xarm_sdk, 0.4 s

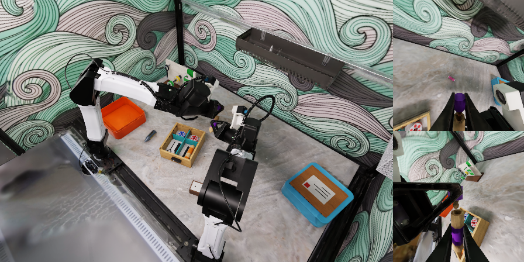R 362 -20 185, 20 96 -20, 62 -28 -73, 20. L 409 -1 227, 86 -19 -48, -1 -93 36, 19. Camera -96 -360 821, 46 44 -77, 69 -72 0
right.set_servo_cartesian([362.2, -20.4, 185.3, -105.4, -40.6, -1.8])
right.set_gripper_position(176)
left.set_servo_cartesian([408.8, -1.3, 226.9, 142.6, -53.2, 31.2])
left.set_gripper_position(173)

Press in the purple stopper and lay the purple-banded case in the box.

right.set_servo_cartesian([360.3, -19.8, 184.1, -105.5, -40.5, -1.5])
right.set_gripper_position(73)
left.set_servo_cartesian([407.8, -3.2, 223.2, 143.7, -53.0, 29.8])
left.set_gripper_position(66)
